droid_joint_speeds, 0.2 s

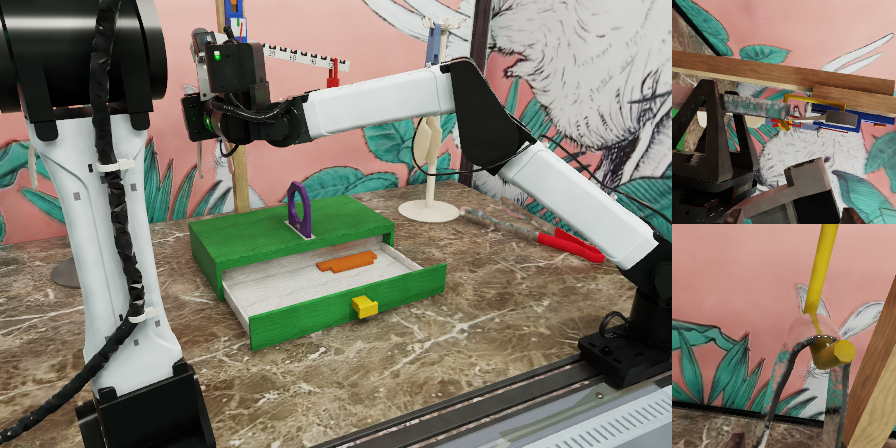R joints 53 145 132 10 50 -3, 507 155 276, 100 6 -5, 6 -99 10, 36. L joints 10 91 85 -19 62 -73, 437 232 361, 58 -80 -19, 19 -9 98, 48. Camera -320 291 410, 84 -37 -38, -40 -91 0

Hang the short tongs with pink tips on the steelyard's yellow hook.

[0.00, 0.00, -0.01, 0.02, 0.00, 0.00, 0.68, 0.00, 0.00, 0.00, 0.00, 0.00, 0.00, 0.49]
